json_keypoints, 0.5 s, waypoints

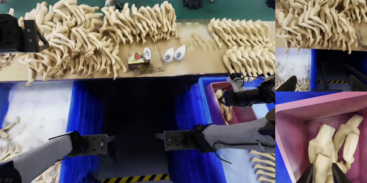R 169 -443 0, 16 1 -99, -8 -100 -3, 33. L 272 278 304, 44 1 -90, 3 -100 0, 92. Camera 39 2 571, 32 -3 -95, -5 -100 2
{"right": {"points": [149.5, -444.7, 118.1, 171.3, -416.5, 0.5, 166.8, -469.7, -1.0]}, "left": {"points": [218.3, 276.8, 411.9, 273.3, 222.4, 304.3, 270.2, 334.4, 304.5]}}

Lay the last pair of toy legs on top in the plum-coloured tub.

{"right": {"points": [184.8, -442.7, 218.2, 193.8, -418.1, 98.1, 194.9, -471.8, 99.2]}, "left": {"points": [218.2, 276.7, 412.0, 273.2, 222.4, 304.5, 270.2, 334.3, 304.6]}}
